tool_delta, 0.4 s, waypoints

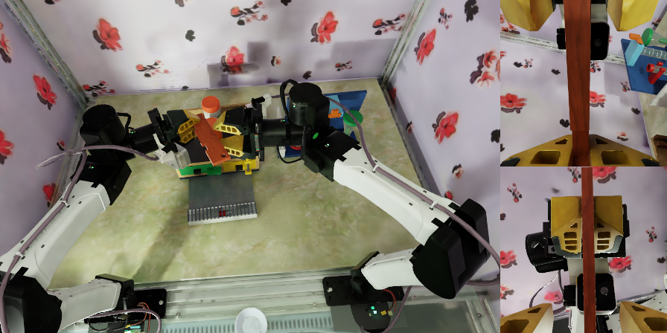R -70 490 376, -100 8 3, 7 98 -21, 38. L -128 507 425, 90 4 44, 6 98 -21, 7. Camera 841, -2 85 52, 100 2 0

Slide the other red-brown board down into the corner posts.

R510501522501503500501 L500500500500499499493
